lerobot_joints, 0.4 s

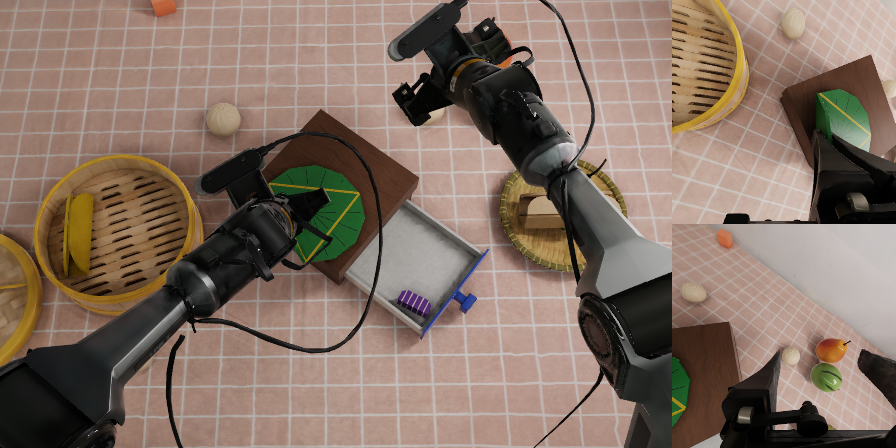R joints 19 115 -98 -9 33 -13, 541 -138 180, 68 13 -72, 48 -82 31, 97. L joints -39 103 -72 25 42 -80, 368 78 112, 46 -3 -88, 37 -90 23, 4. Camera 16 7 941, 38 0 -93, -5 -100 -2
{"right_j1.pos": 19.1, "right_j2.pos": 115.3, "right_j3.pos": -98.0, "right_j4.pos": -9.4, "right_j5.pos": 33.0, "right_j6.pos": -12.8, "right_grip.pos": 98, "left_j1.pos": -39.2, "left_j2.pos": 102.5, "left_j3.pos": -72.4, "left_j4.pos": 25.1, "left_j5.pos": 41.9, "left_j6.pos": -80.5, "left_grip.pos": 4}

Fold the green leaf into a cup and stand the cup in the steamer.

{"right_j1.pos": 21.6, "right_j2.pos": 108.2, "right_j3.pos": -83.0, "right_j4.pos": -19.2, "right_j5.pos": 13.5, "right_j6.pos": 0.0, "right_grip.pos": 99, "left_j1.pos": -40.8, "left_j2.pos": 106.4, "left_j3.pos": -78.5, "left_j4.pos": 26.4, "left_j5.pos": 52.2, "left_j6.pos": -80.8, "left_grip.pos": 0}
